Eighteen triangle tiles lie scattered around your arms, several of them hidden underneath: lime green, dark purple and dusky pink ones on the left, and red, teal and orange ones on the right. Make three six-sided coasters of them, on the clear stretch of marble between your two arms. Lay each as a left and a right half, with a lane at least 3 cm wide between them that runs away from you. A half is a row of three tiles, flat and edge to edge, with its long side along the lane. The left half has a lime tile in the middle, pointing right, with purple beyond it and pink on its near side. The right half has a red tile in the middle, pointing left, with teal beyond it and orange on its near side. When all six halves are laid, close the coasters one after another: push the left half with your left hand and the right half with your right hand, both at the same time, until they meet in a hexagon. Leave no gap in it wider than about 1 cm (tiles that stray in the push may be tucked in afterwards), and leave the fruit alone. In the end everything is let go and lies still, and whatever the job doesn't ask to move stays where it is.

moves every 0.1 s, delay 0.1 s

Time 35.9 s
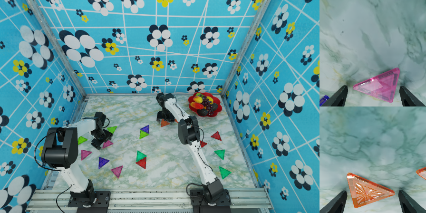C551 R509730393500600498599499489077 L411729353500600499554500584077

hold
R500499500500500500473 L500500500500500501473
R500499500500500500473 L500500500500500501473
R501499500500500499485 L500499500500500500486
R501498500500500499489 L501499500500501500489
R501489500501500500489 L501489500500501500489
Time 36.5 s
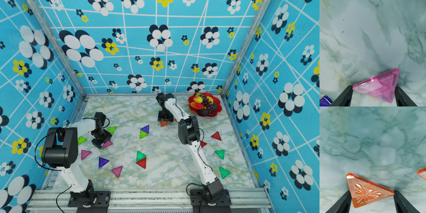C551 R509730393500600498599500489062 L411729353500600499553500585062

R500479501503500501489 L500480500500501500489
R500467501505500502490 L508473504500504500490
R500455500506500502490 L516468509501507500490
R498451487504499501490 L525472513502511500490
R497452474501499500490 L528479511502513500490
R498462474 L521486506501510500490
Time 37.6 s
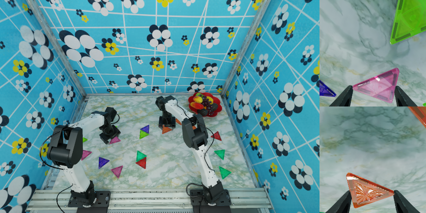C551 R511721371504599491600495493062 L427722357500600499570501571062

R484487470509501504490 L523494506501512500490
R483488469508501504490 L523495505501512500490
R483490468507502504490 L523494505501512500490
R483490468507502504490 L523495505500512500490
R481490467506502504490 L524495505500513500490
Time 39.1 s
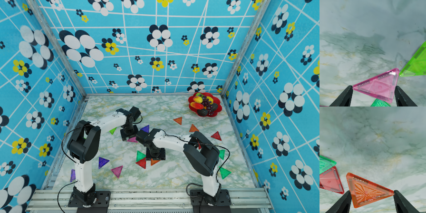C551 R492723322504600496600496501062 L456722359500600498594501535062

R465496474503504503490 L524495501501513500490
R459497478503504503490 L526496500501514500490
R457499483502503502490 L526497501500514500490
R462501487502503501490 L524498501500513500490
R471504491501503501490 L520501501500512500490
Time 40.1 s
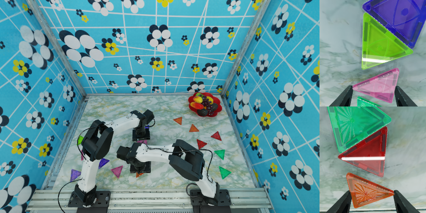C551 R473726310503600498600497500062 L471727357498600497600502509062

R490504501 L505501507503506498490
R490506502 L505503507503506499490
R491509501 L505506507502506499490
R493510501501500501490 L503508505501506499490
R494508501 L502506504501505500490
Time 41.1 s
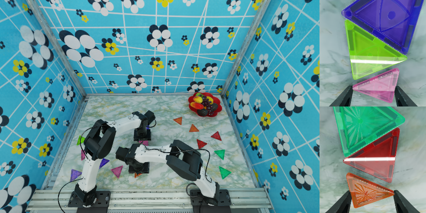C551 R471729311501600498600499500062 L472729358499600498600501503062

R500504499
R499502499
hold
hold
hold
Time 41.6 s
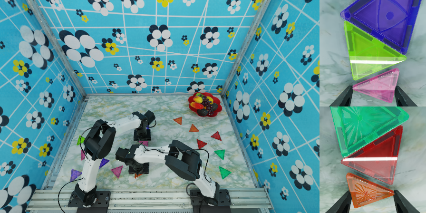C551 R471730310501600498600499500062 L472729359499600499600501501062

hold
hold
R499500504500501500506 L500499503500500500506
R498500506 L501499505
R498500507 L501499506
R497498510 L501499509
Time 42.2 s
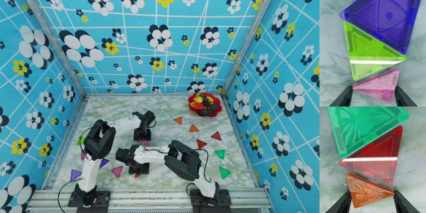C551 R471730310502600498600498500062 L472729359499600499600501501062

R497498511 L502499512
R496498510 L503499511
R497498509 L502499509
R497498507 L501499507
R498498506 L500499507
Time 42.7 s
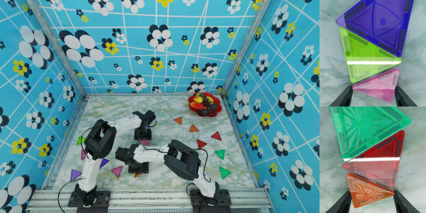C551 R471730311502600498600498499062 L473729360500600499600500499062

R498498507 L500499507
R498498507 L500499507
R498498506 L500499505
R498498503 L499499502
R498498501
R499498500 L500500500
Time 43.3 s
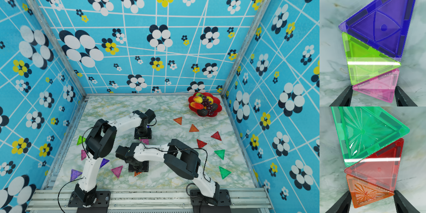C551 R470730313501600499600499499062 L473729361500600499600500500062

hold
hold
hold
hold
R500499499500500500523 L500499500500501500523
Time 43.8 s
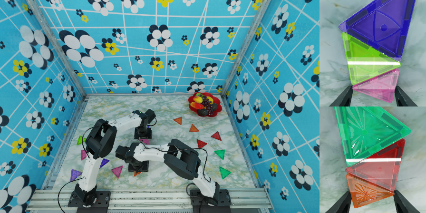C551 R470730313501600499600499500062 L473729361500600499600500500062

R500498499500500500523 L500499500500501500523
R500498499500500500515 L500498500500500500514
R500497499
R500488500 L500489500
R500479500 L500481500
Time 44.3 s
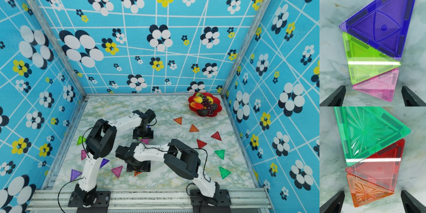C551 R470730313501600499600499500084 L473729361499600499600501500083

R505470500 L497471498500503500500
R511465499 L492465496500505500500
R526469498 L479469488500507500500
R537474499 L468472483501509499500
R539484498 L469478482502509499500
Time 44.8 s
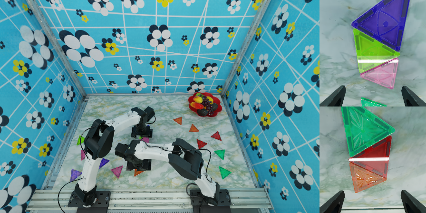C551 R474721313501600499600499500084 L468722359498600497600502496083

R542494498 L469487482502509499500
R540499498 L472494484502510498500
R543501498 L470497483502510498500
R542498499501499502500 L469495485503510498500
R541498500502498503500 L470494486505511497500
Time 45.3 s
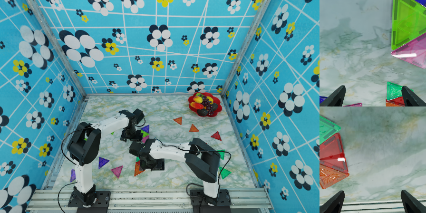C551 R493721312504600497600496499084 L454720351497600495599502487083

R540499500502498503500 L471495486505511497500
R542500500502498503500 L470496485504511498500
R543501500501498502500 L470497486504511498500
R542501499501498502500 L470498486504511498500
R543502498501498502500 L469498485504512498500
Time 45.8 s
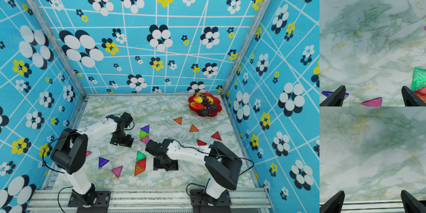C551 R510720312503600497600497498084 L441720344498600496598501478083

R544502497501497501500 L469498485504512498500
R543502497501497501500 L470499485504512499500
R543503497501497501500 L469500484503512499500
R545504496500497500500 L469500483503512499500
R545504495500496500500 L469500483503512499500
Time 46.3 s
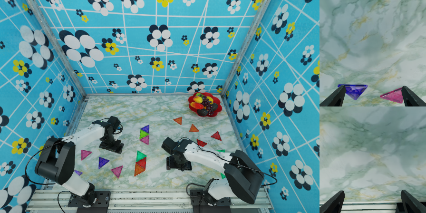C551 R527720312500600499600500497084 L427720337499600496595500469083

R546504494499495500500 L469500483503512499500
R547504492499495499500 L469501483503513499500
R546504491498494499500 L469501483503513499500
R545505490498494499500 L469501482503514500500
R545505490498493499500 L469501482502514500500
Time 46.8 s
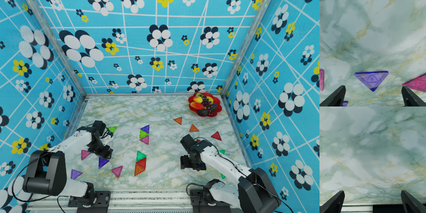C551 R546720313500600501600500495084 L413720330500600497592499461083

R544506489498493499500 L470502482502514500500
R543505489498492499500 L469503481501514500500
R542506489497491500500 L469503479501514500500
R541506489497490500500 L470503479501515500500
R540506490498489501500 L471503479501515500500
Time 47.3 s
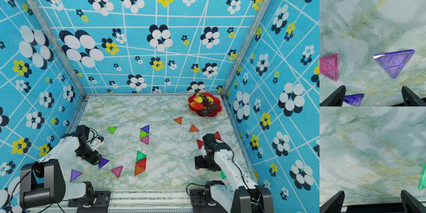C551 R565720312500600500600500492084 L399720324500600499588500453083

R539506490498489501500 L471503478501516500500
R537507492498489501500 L472504478500515500500
R537506495499489501500 L470504478500516500500
R536504500501489501500 L471505479500517500500
R534501504502490500500 L474505480500516500500
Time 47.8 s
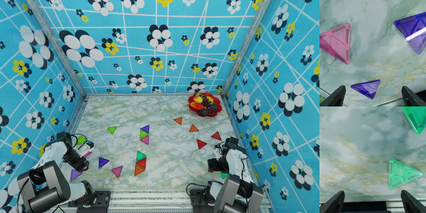C551 R581722308499600496600501494084 L385720316500600499583500445083

R529501506503491500500 L480507484500516500500
R523503506503492500500 L484508488500515500500
R518504504503494500500 L487509491501514500500
R514504504502495500500 L489508493501512500500
R510502504502496500500 L493507495501509500500
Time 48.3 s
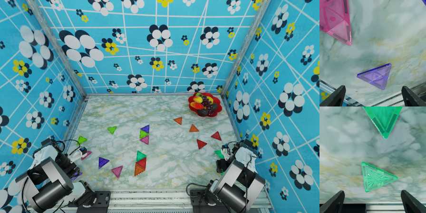C551 R591723308500600497600500500084 L377722311501600499576499435083

R507504505502497500500 L497508497501508500500
R504506504502498500500 L499510498501507500500
R503508503 L500512498501506500500
R502510502 L501513498501505500500
R501510500 L501512498501505500500
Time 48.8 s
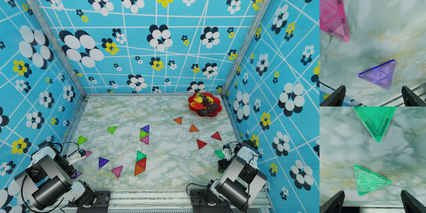C551 R594725309500600498600500502084 L375724310501600498572498430083

R499509499 L501509499501504501500
R497508498 L501507499
R495507497 L502505499
R494507496 L503505498
R493506495 L503504498
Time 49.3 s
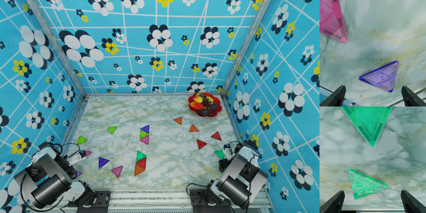C551 R595725310501600499600499503084 L375725310500600499570499429083

R493506495 L503504497
R494505496 L503503498
R496503498 L501502499
R498501500 L500500501
R498501501
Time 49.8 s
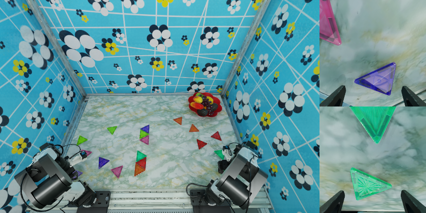C551 R594727309500600498600500502084 L376727310501600499569499428083

hold
hold
hold
hold
hold
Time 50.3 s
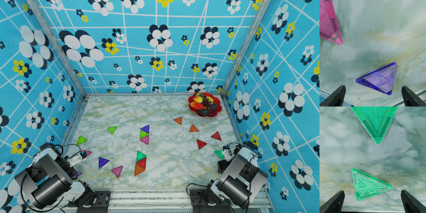C551 R593727309499600498600501502084 L375727310500600499569499428083

R501502499500499500492 L500503499500499499493
R501505497500499500492 L500506499500499499493
R501505498501499500495 L501506499
R502505499 L502508499
R502505501 L501509499
R502505501 L501509499
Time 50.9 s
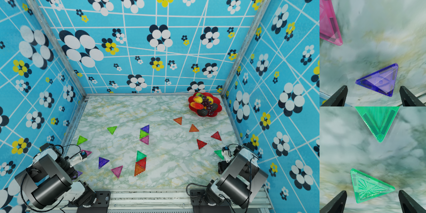C551 R593729308499600499600501503077 L375728310499600500569500428077

R502504501 L501508499
R502502501 L501506499
R502500501 L501504499
L501504499
L502503498
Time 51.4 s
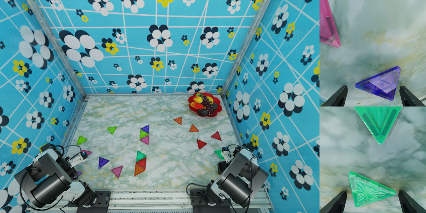C551 R593730308499600499600501503077 L375729310499600500569500428077

L502503498
L502503499
L502502499
hold
hold
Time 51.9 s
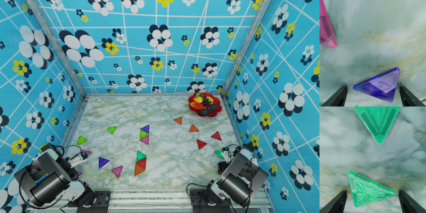C551 R594730308499600499600501503077 L376730309500600499569499428077

hold
hold
R501499501500500500473 L500500501501500500472
R501499501500500500473 L500500501501500500472
R501499501500500500485 L500499501501500500486
R501499501500500500489 L500499501500500500489
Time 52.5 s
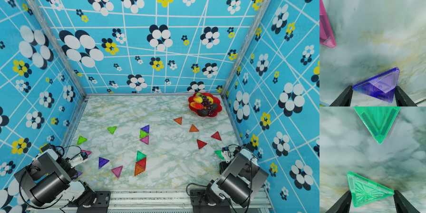C551 R594730308499600499600501503062 L376730309501600499570499428061

R501489501500500500489 L500489501500500500489
R501480501500500500489 L500480501500500500489
R496472506 L506471502501498500490
R489469510 L511465505501496501490
R475477515 L526474505500493500490
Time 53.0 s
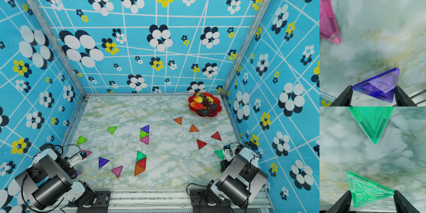C551 R594724311500600501600500504062 L376724310499600501570501429061

R465486520 L539483506498491499490
R468493516498504501490 L537491503498490498490
R471495517499507500490 L539497500497487498490
R473495521500508499490 L540500499497486498490
R470496525501507499490 L545501502497486499490
